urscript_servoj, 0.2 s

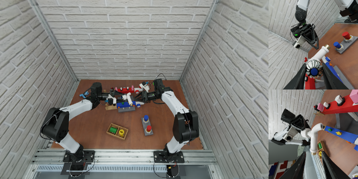R joints 12 93 76 -46 -66 7, 317 -86 237, 0 93 -36, 37 -34 -87, 39. L joints -21 96 59 19 66 67, 329 15 241, 4 -99 -11, -63 6 -77, 38. Camera -140 -73 889, 64 1 -77, 1 -100 0
servoj([0.2093, 1.6253, 1.3184, -0.7946, -1.1435, 0.1260]) # right
rq_move(144) # right
servoj([-0.3614, 1.6696, 1.0224, 0.3393, 1.1517, 1.1659]) # left
rq_move(146) # left

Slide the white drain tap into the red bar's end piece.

servoj([0.1911, 1.6301, 1.3471, -0.8708, -1.1670, 0.0698]) # right
servoj([-0.2543, 1.6039, 1.1856, -0.0937, 1.0168, 1.0868]) # left
rq_move(255) # left
